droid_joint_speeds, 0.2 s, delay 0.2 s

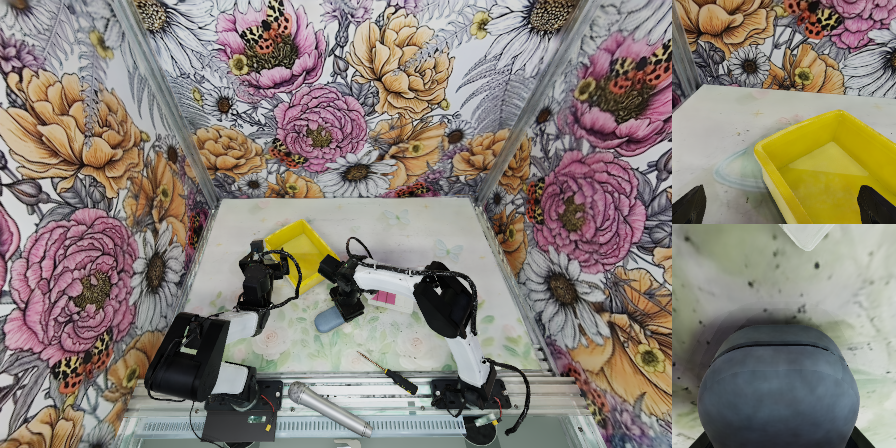R joints 53 123 89 -54 -7 114, 232 33 16, -7 10 -99, -88 -48 1, 60. L joints -11 80 18 50 -15 -5, 373 276 146, 98 8 -20, 9 -100 3, 93. Camera -138 61 902, 64 0 -77, -1 -100 0

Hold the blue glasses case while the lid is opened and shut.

[-0.17, -0.24, 0.23, -0.55, -0.01, -0.33, 0.43, -1.10, 0.34, 0.06, 0.42, -0.74, -0.06, 0.00]
